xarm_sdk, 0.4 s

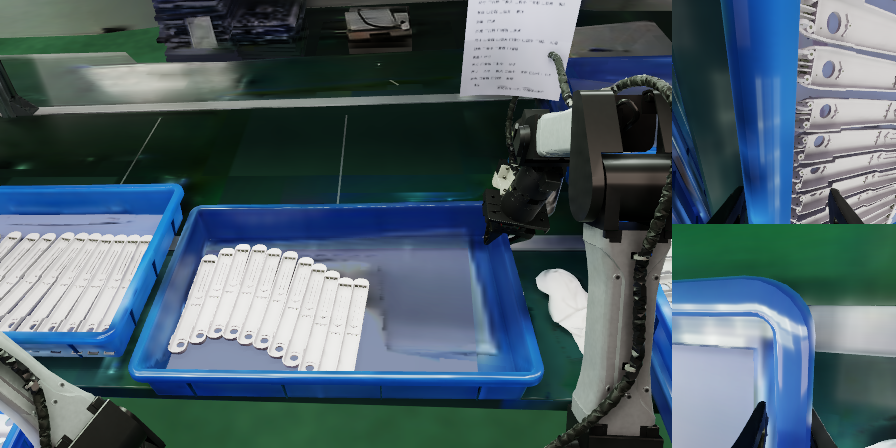R 445 -219 56, 20 22 -96, 1 -98 -22, 26. L 228 683 55, 43 7 -90, 90 2 43, 56. Camera -247 -25 701, 75 8 -66, 6 -100 -6
right.set_servo_cartesian([445.2, -219.3, 55.8, -167.1, -11.4, -2.2])
right.set_gripper_position(238)
left.set_servo_cartesian([227.6, 683.1, 55.4, 154.7, -3.1, 92.4])
left.set_gripper_position(506)

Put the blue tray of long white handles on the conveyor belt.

right.set_servo_cartesian([443.0, -219.3, 53.8, -166.5, -10.0, -3.3])
right.set_gripper_position(0)
left.set_servo_cartesian([223.3, 682.6, 52.9, 154.7, -3.1, 92.4])
left.set_gripper_position(40)
